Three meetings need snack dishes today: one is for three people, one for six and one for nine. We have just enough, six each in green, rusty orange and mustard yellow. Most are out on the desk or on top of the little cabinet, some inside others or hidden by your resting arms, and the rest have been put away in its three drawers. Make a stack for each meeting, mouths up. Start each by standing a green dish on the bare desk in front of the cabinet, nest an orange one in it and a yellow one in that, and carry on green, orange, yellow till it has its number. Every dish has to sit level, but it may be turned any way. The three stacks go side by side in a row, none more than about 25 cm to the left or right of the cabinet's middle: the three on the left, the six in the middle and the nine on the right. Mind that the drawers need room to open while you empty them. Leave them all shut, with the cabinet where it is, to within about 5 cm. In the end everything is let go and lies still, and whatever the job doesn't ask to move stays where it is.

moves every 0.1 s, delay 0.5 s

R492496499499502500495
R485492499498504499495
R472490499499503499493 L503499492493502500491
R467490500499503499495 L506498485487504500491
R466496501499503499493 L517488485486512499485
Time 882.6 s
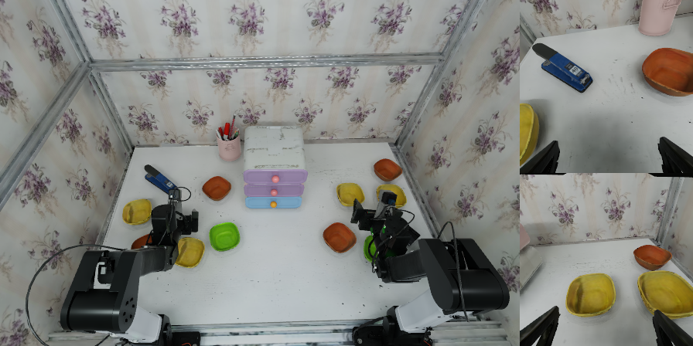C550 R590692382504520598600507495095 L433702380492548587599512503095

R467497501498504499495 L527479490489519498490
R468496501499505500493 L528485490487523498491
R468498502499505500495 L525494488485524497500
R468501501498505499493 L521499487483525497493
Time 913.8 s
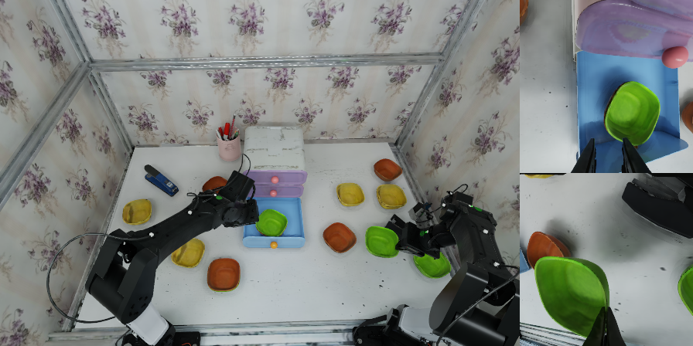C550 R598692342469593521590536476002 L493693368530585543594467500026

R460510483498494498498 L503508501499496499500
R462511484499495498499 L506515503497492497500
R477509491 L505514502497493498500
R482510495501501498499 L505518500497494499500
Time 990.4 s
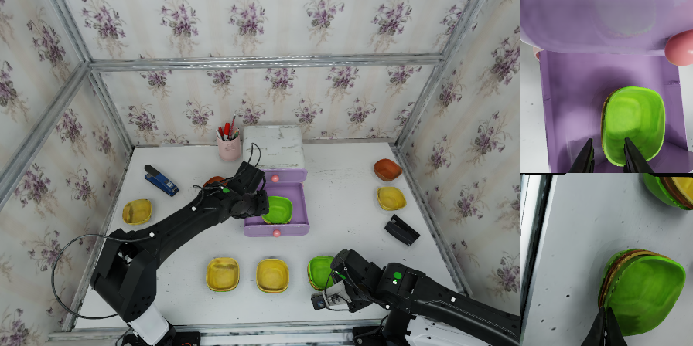C550 R553703319479593529466465587004 L501683371534581547593464495030

L499504499
hold
L500498501
hold
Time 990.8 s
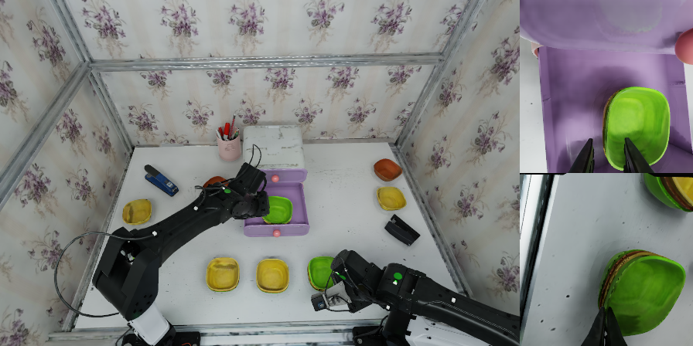C550 R553703318478593530465464587004 L501686371532583546594466497030

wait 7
R500500500499500500524
R500500500499500500524
R500500500499500500517
hold
hold
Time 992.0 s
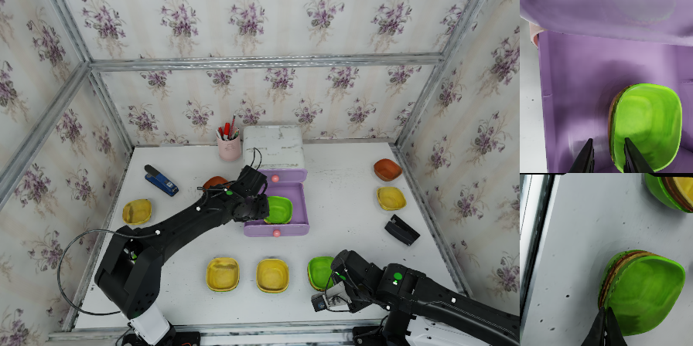C550 R553703318478593530464464586004 L501687370531584545594467497030

hold
hold
hold
R504487496499502499500
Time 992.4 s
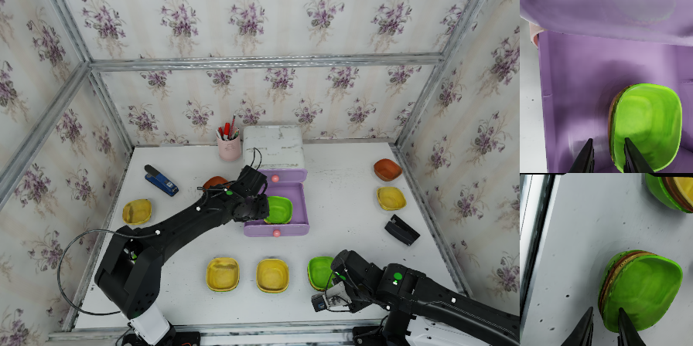C550 R553703318478593530464464586026 L501687370531584545594467497030

R509476491499503498500
R507463496500505500500
R504457501501508502500
R510464515501512502500
R516473525500515501500
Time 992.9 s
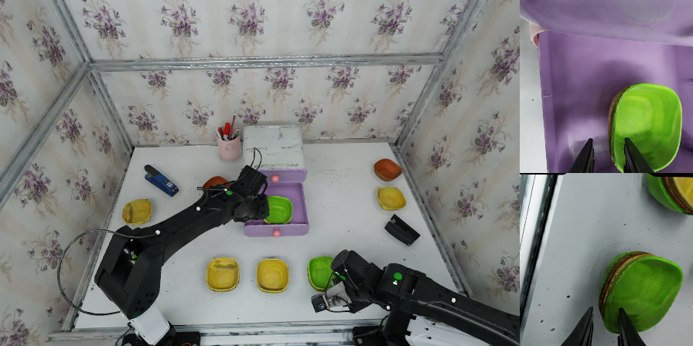C550 R553703318478593529463465586026 L501687370531584545594467497030

R522485534500517501500
R520491535500514501500
R518494536501511502505
R515493539502510503505
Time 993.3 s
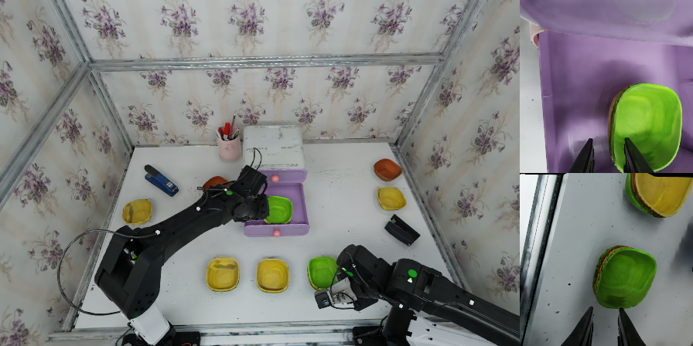C550 R553690319475591531469462587026 L501687370531584545594467497030

R514494542504509504500
R513494545505508505500
R513495546505508505500
R513495547505508504500
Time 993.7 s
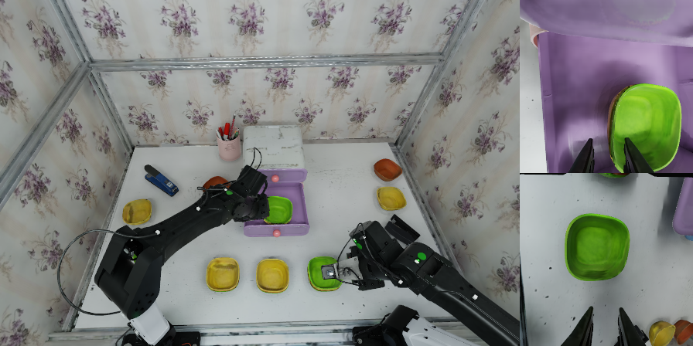C550 R562687330483592535490464593028 L501687370531584545594466497030

R513494548506509504500
R515494548507510504500
R516495548506511504500
R517495548506511504500
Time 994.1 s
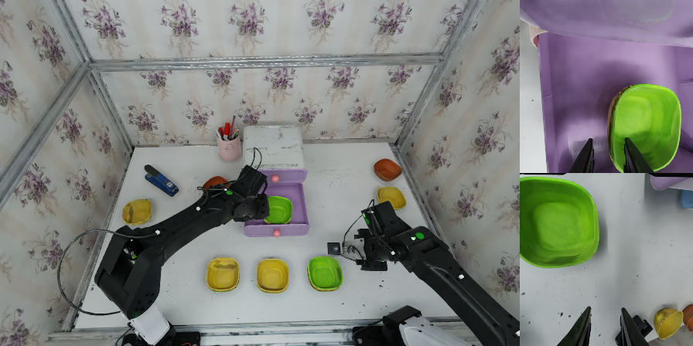C550 R569689341487593535504466594030 L501687370531584545594466497030

R518496547505512503500
R519497546505512503500
R519498545504513503500
R520498544504514504500
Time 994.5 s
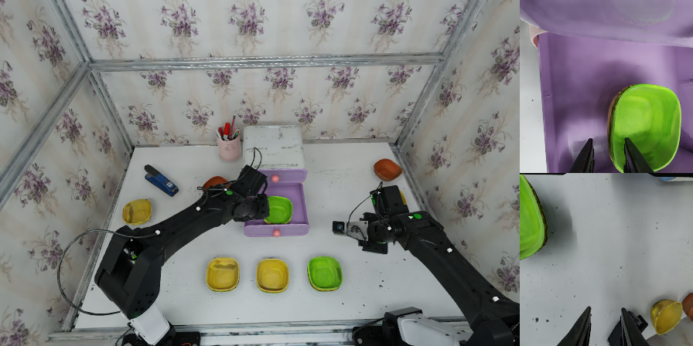C550 R575690354489592537517465592030 L501687370531584545594466497030

R520498544503514504505
R520499543503515504505
R520499543503515503500
R520501542502515503500
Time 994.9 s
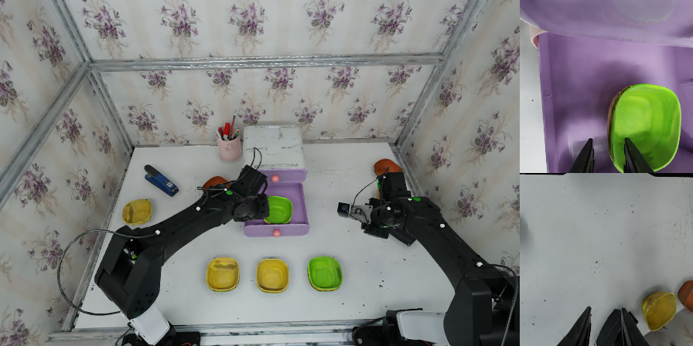C550 R582692367492592539528464589030 L501687370531584545594466497030

R522501542502515503500
R523502542502515502500
R524502540501516502500
R524503540501516502500
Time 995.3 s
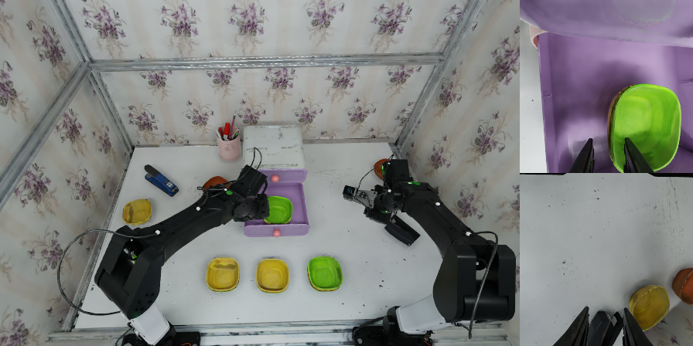C550 R588693379495591540541465584035 L501687370531584545594466497030

R525503539501516501500
R525505538500516501500
R525506537499515501500
R525506537499515501500
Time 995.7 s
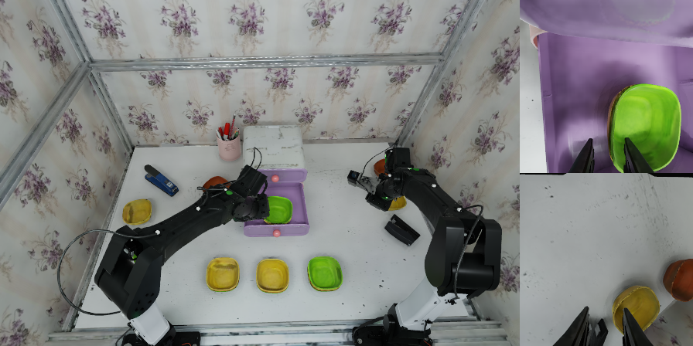C550 R594694391497591541552466579035 L501687370531584545594466497030

R524507533499514501505
R521506527499513500505
R517506522498511500500
R513506514498508500500
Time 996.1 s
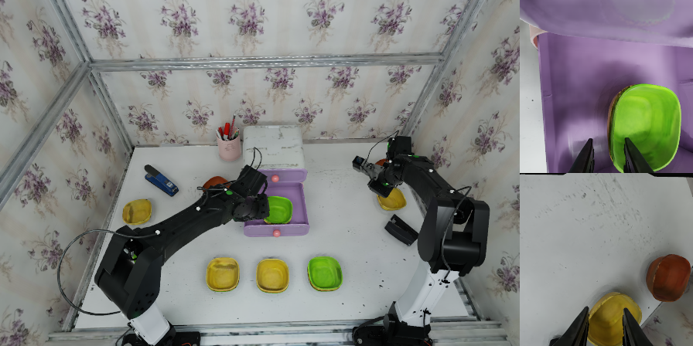C550 R601695405501591542562466571035 L501687370531584545594466497030

R512505511498507500500
R511506508498507500500
R511506510499507500500
R510506509499507500500
